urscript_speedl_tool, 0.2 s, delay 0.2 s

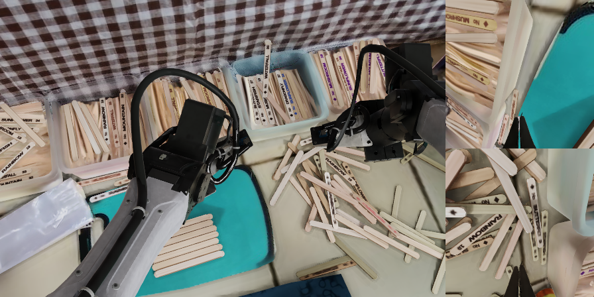R 252 702 356, -12 95 27, -12 -29 95, 0. L -65 680 292, -10 88 46, 47 45 -76, 0. Camera 758, 1 90 43, 100 -1 0

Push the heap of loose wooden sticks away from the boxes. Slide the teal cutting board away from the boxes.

speedl(in_tool([0.000, -0.012, 0.038, -0.02, 0.00, 0.01]), a=5) # right
rq_move(255) # right
speedl(in_tool([0.006, 0.020, 0.059, -0.02, 0.01, 0.41]), a=5) # left
rq_move(255) # left
